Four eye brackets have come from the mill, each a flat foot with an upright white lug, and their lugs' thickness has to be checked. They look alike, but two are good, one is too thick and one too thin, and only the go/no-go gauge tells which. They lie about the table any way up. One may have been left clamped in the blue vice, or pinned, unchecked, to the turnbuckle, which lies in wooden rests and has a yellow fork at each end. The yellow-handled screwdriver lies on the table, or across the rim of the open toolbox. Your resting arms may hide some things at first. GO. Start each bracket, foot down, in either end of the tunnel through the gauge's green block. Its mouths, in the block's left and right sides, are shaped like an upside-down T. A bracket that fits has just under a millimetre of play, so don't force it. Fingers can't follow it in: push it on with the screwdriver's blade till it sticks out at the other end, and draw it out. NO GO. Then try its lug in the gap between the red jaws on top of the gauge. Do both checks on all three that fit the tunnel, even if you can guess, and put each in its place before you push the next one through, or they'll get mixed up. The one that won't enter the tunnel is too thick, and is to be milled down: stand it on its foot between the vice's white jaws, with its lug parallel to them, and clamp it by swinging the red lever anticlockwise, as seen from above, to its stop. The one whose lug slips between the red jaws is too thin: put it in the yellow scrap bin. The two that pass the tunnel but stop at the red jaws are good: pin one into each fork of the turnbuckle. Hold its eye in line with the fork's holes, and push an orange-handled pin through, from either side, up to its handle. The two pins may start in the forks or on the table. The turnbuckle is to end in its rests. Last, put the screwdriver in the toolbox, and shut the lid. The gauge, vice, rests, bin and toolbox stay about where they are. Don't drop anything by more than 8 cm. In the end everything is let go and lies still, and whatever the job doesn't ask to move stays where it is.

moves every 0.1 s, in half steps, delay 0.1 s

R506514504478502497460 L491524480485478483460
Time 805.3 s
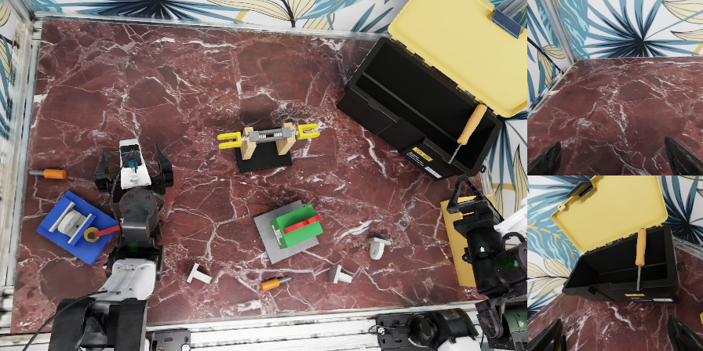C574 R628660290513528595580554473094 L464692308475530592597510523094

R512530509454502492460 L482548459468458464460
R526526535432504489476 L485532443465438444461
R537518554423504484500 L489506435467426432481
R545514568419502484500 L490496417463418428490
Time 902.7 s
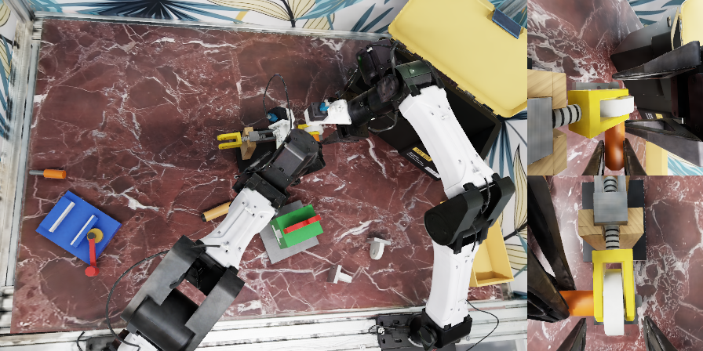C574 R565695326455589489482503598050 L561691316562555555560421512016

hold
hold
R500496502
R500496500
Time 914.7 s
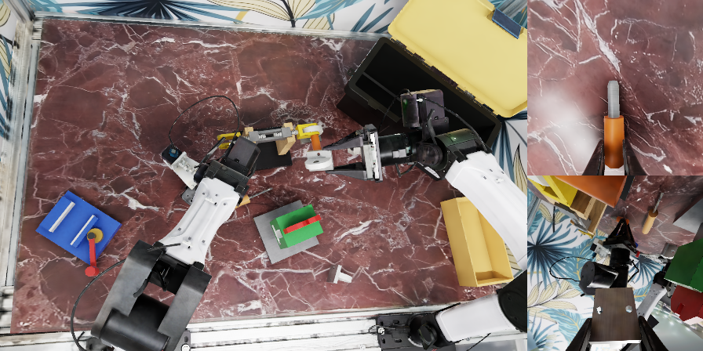C574 R558668302408537489528543414040 L497714295472593523562500578016

L500498496
L500498496
L500498496
L500498496
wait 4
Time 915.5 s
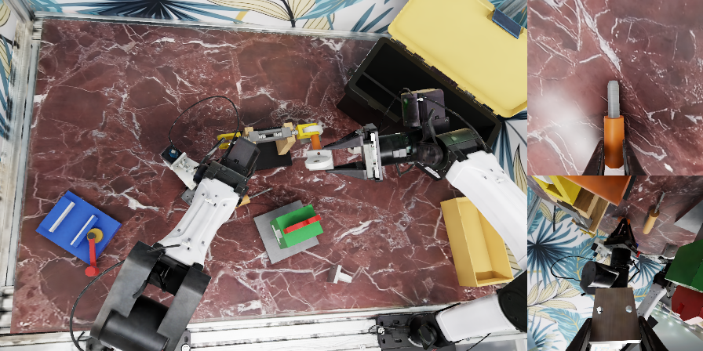C574 R558668302408537489528544415040 L497713295473594522563500578016

hold
hold
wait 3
L500500502500500500520
L500500502500500500520
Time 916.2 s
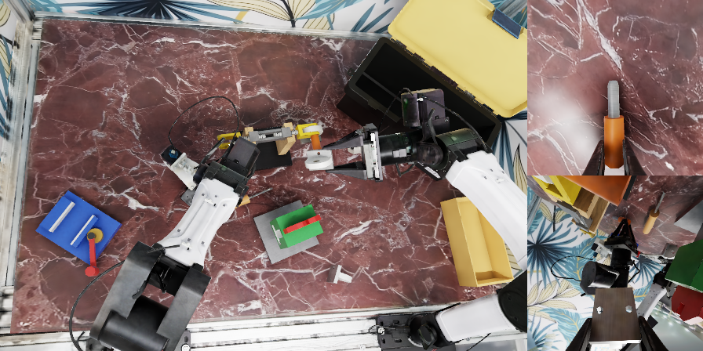C574 R558668302408537489528544415040 L497713294473594522563500578017

L500500502500500502517
L500498506
L500498508
L500498510
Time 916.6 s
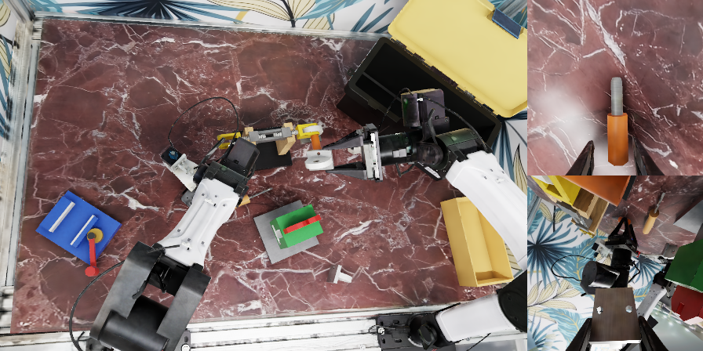C574 R558668302408537489528544415040 L497714293473594520563501578035

L498478506
L496458502502500504500
L502438504500508498500
L510422508502518490500
L524408507505544476500
L536404500506566466500
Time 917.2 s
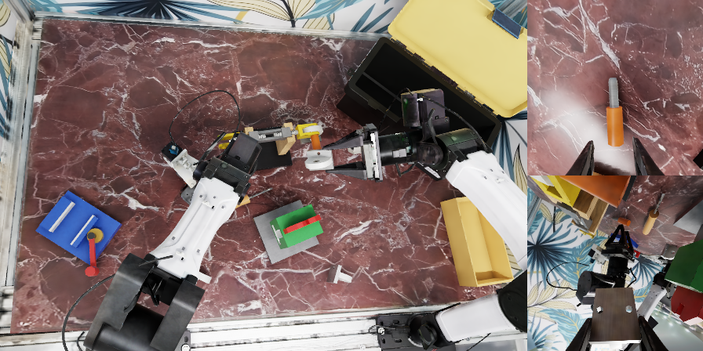C574 R558668302408537489528544415040 L497706294476595522567500575035

L546404500516584459500
L556410501524596457500
L562422499536602462500
L568426507546604464500
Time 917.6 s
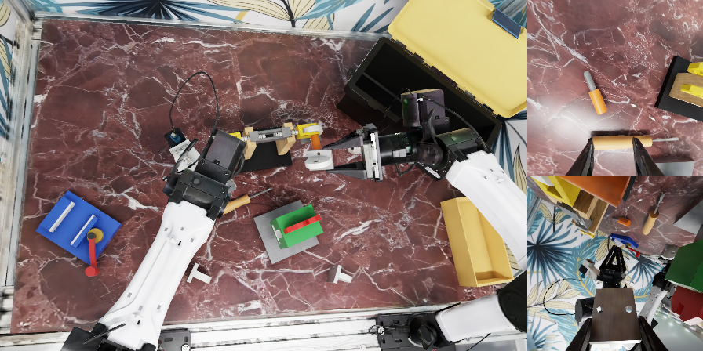C574 R558668302408537489528544415040 L501691293503594533587481546035

L572426509558604469500
L573422514567602471500
L573418516577598478500
L573414516585596480500
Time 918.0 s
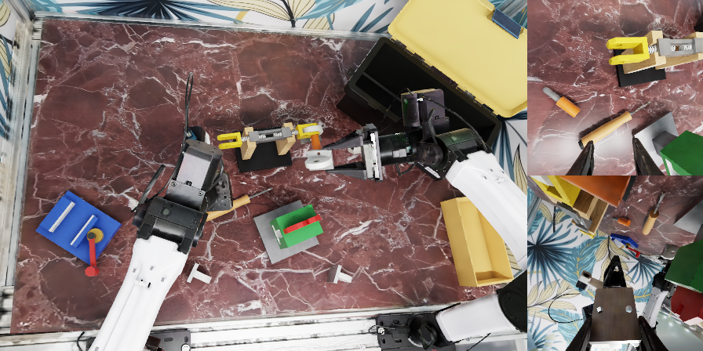C574 R558668302408537489528544415040 L508683291533584544593464498035

L571412515593592482500
L569410515599590485500
L569408515607586489500
L569402513613582491500
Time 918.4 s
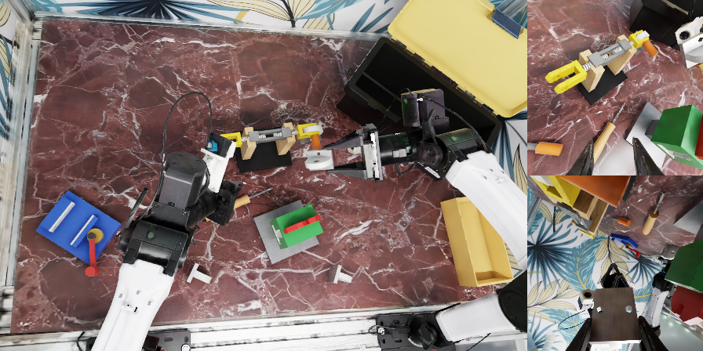C574 R558668302408537489528544415040 L516676291558564550580468449035

L570402511616576494500
L568402511620572494500
L570412511618564496500
L572428511614560498500
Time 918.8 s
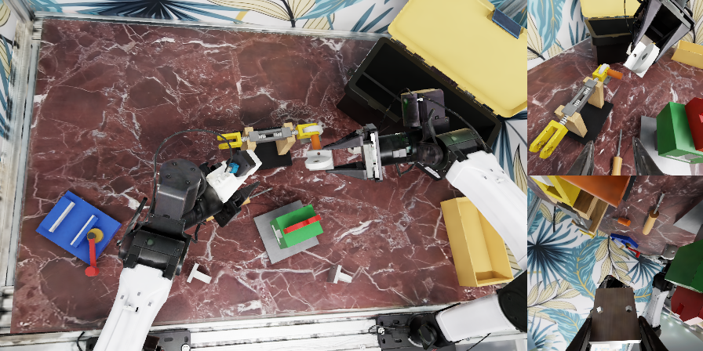C574 R558668302408537489528544415040 L524669292576540551556498417035

L570454511596550499500
L570466507582544498500
L560476503560534497500
L552486501544528498500
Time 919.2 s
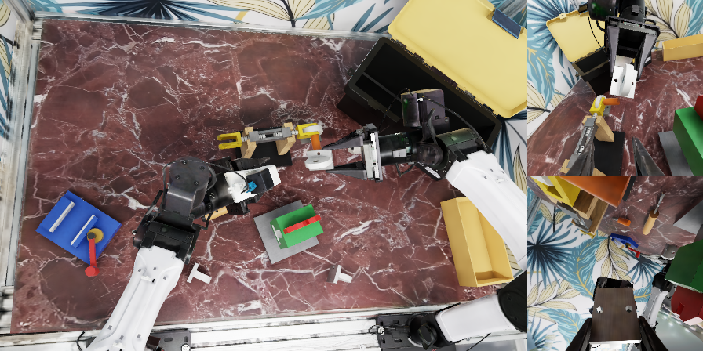C574 R558668302408537489528544415040 L533668295586524545537530412035

L534480498532520496500
L522474497526514495500
L514468497522510493500
L512468497518510493500
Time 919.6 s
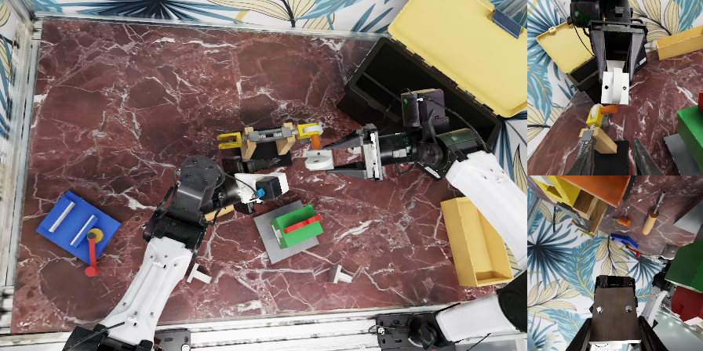C574 R558668302408537489528544415040 L537670295589521541531539413035

L512472495516510495500
L512476495514510495500
L510478496512508495500
L508484498508506496500
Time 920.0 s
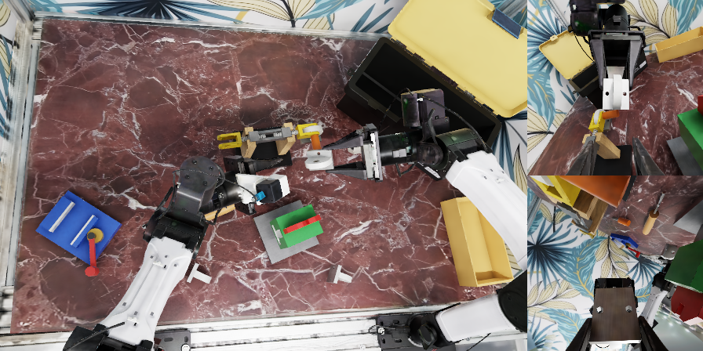C574 R558668302408537489528544415040 L537668295590518540529543414035

L504490500
L502494502
L502496502
hold
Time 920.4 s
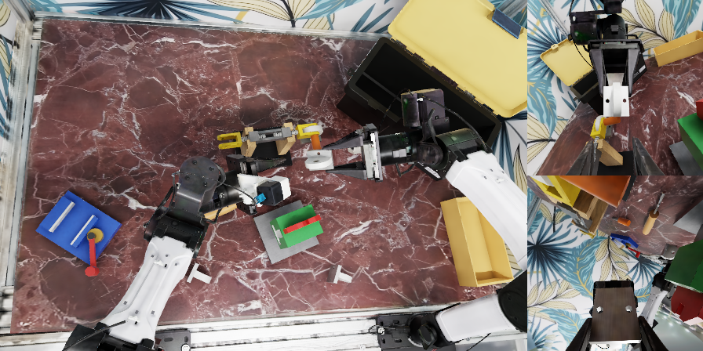C574 R558668302408537489528544415040 L538666294591516538528545415035

hold
L498504502
L498504502
L498502502
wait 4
L510500504506498496500
L522496509514498493500
L531504512512498493500
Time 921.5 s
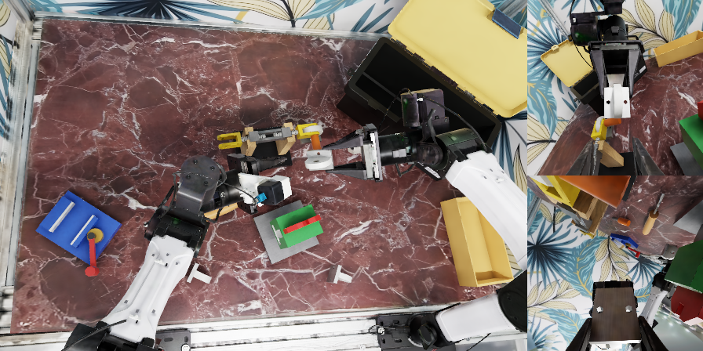C574 R558668302408537489528544415040 L539666295591515538528546416035

L535512512508496492500
L531508512504496494500
L531504514504496494500
L529496517504496496500
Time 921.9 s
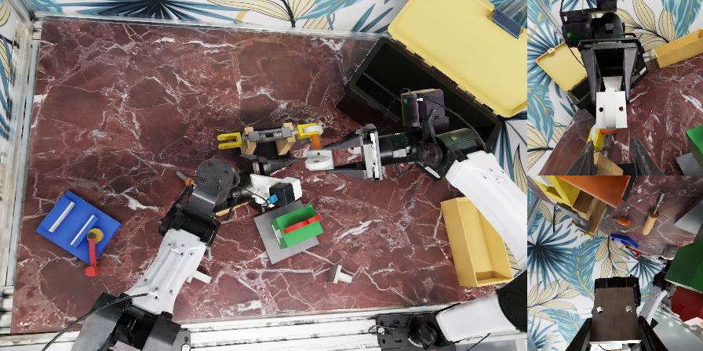C574 R558668302408537489528544415040 L545669296592513538528547416035

L529490519504496496500
L527490519504496496500
L525494517502496496500
L517498513
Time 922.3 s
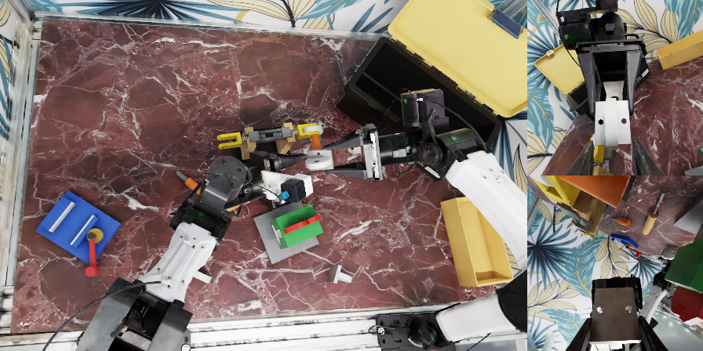C574 R558668302408537489528544415040 L550669298592512538528549417035

L510498508
L502494504
L502492504
L502494502
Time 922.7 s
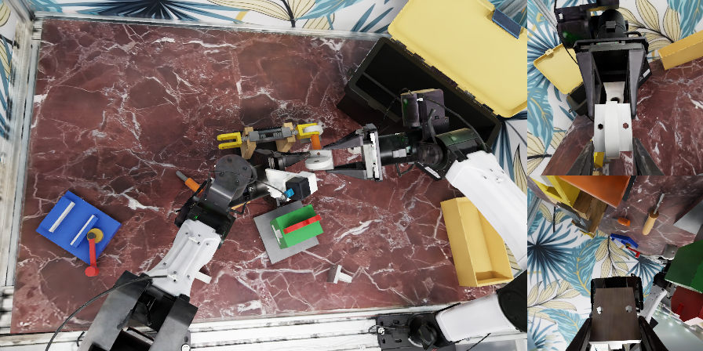C574 R558668302408537489528544415040 L551670299591512539529548417035

L502494502
L502494502
hold
hold
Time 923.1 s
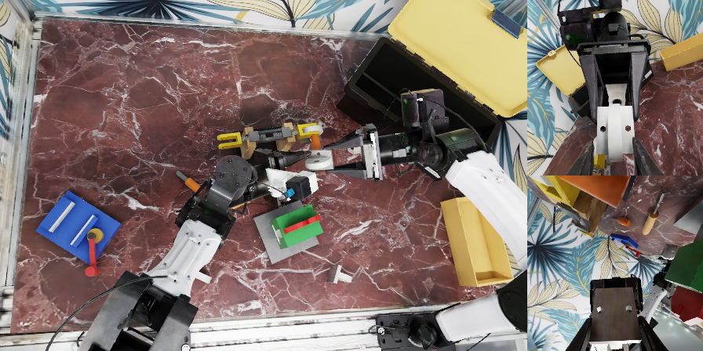C574 R558668302408537489528544415040 L551669299591511539530548418035

hold
hold
L500502498500500500465
L500502498500500500465
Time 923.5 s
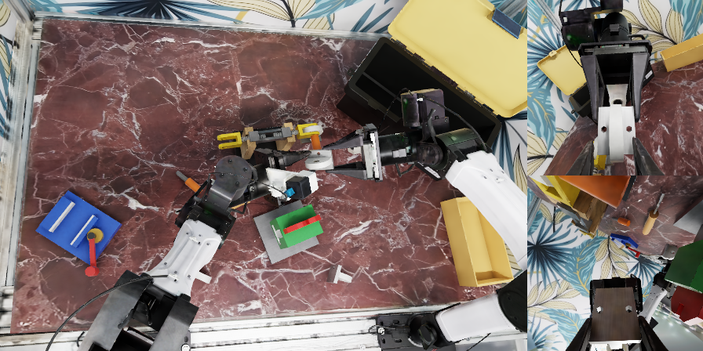C574 R558668302408537489528544415040 L551669300591510540530548418025

L500502500500500500486
L500500500500500500491
L500500500502500500491
L500500500502500500491
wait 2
R500500500498500500517
R500500500500500500517
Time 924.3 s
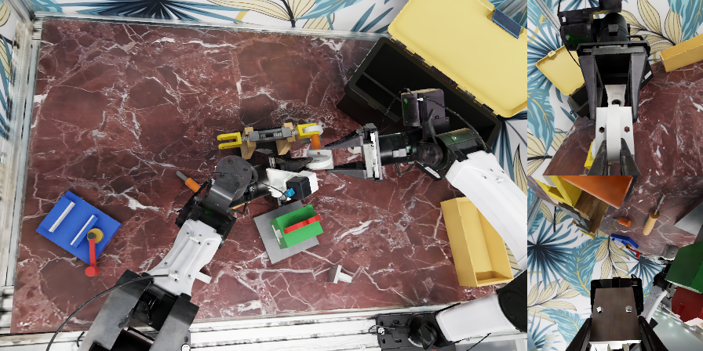C574 R558668302408537489528544415040 L551669299591510539530548417010

R500500500500500500515
hold
L498496498
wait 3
R526494491494498498500
R553488483490496498500
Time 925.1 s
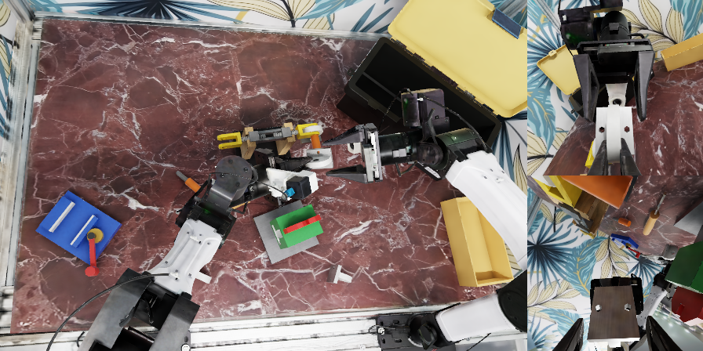C574 R558668302408537489528544415055 L551669300591511540530548418010

R563478491494496500500
R566476501500498502500
R547472480514492505500 L481522477477496513491
R530466457528484505500 L464546458457494526491
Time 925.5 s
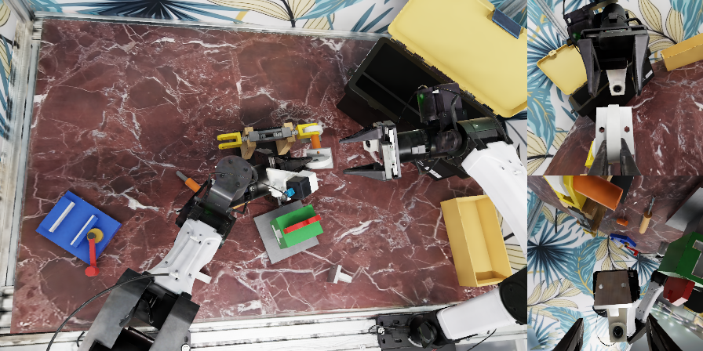C574 R566665303408538489528543414055 L551670299591511540530548418010

R523464443556470509500 L431546427446490533491
R523458437584458512500 L408538409446486535491
R527462443603450515500 L389548391446484535491
R528472449611446515500 L381562384444484535491
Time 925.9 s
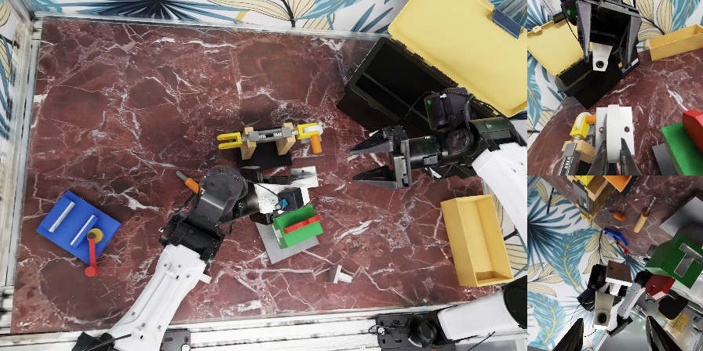C574 R569662297409539485538563433055 L542670289587528540529536411010

R528480457615442518500 L382580376442486537491
R528482461619440518500 L384590372442488537491
R526488467621440520500 L392594377444486537491
R528500469621440520500 L396594381448484536491
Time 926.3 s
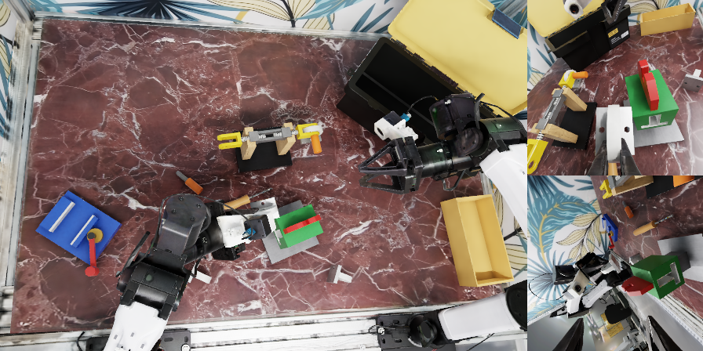C574 R572660292410539481542590485055 L524675273578547541533524409010

R525510471621438520500 L426600406448478538491
R525516473619438520500 L453604430450472538491
R525526473615436520500 L514582467457480528491
R523534473611436521500 L554556497467484518491
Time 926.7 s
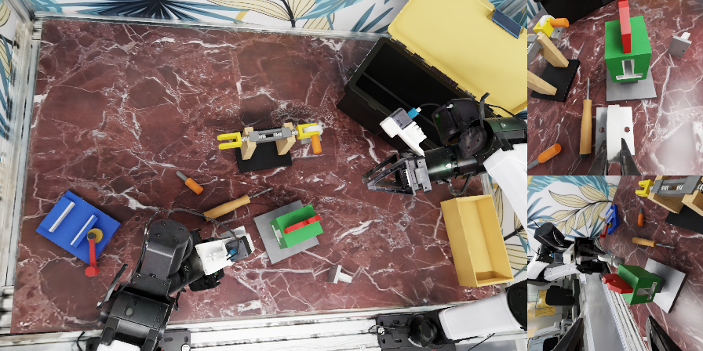C574 R574660289411541479527584548055 L515685261566565537538514409010

R523544473607434521500 L565534515475490511491
R521552473603434523500 L563508527488492505491
R517560475601436525500 L550484534498490500491
R515568477599436525500 L542476536502490498491
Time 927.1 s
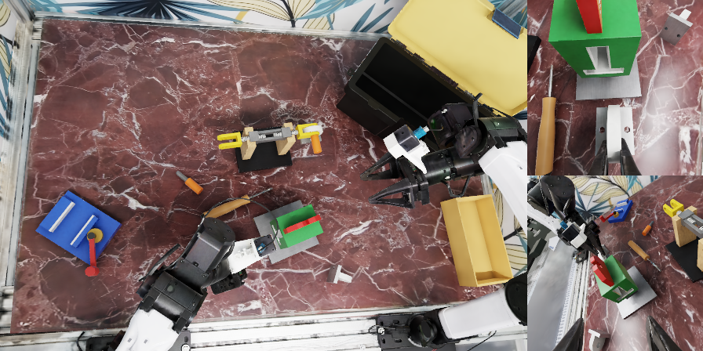C574 R576665287413543474497546589055 L525695259560576525536502407010

R507584484591444522500 L527482525502492498491
R498598494583450520500 L511488519500492498491
R482614493556468511500 L503488512500494498491
R469620488534482506500 L504490508
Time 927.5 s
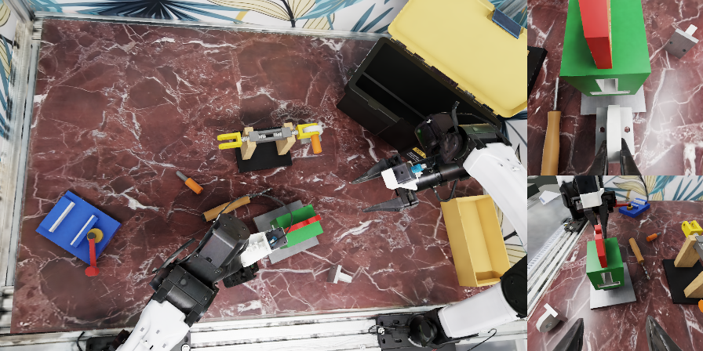C574 R577677285415544471470505595055 L529694261560575527538503408010

R463596472510490500500 L504490508
R466568464496494498500 L502490506
R479534477492498498500 L502492506
R491516486492502498500 L502496504
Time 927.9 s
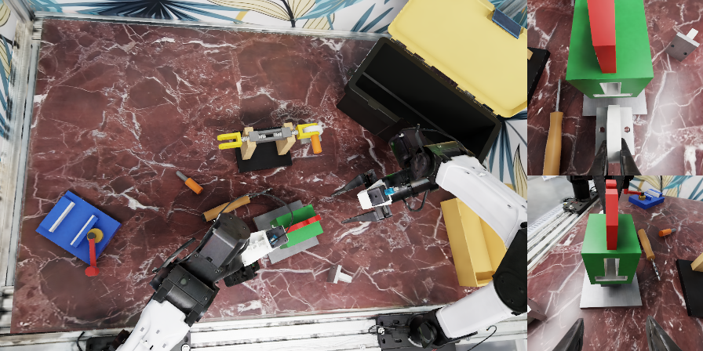C574 R571691281417545468462496593055 L529693262560575528539503408010

R500508492492504498500
R503506488490502498500
R503506486490502498500
R503504486490502498500
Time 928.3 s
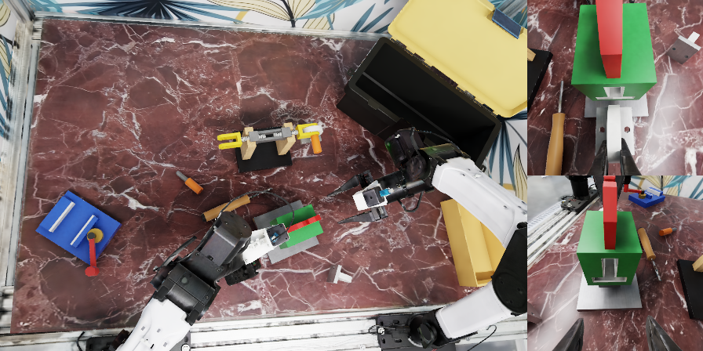C574 R570692281417546469463496593055 L529692263560575528540503408010

R503504486490502498500
R502500492494500500500
R502498494
R500498496
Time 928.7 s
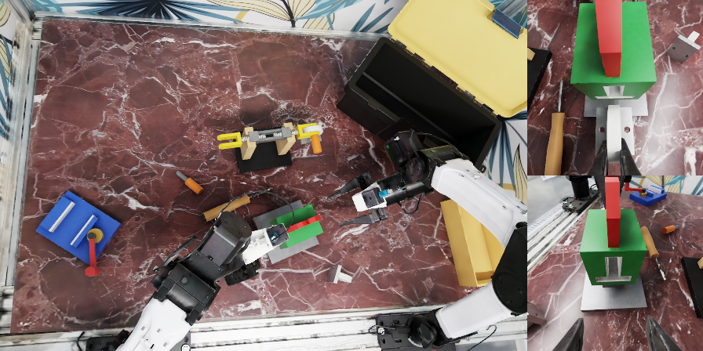C574 R571693280417545468463499593055 L529693263560575528540502408010

hold
hold
hold
hold
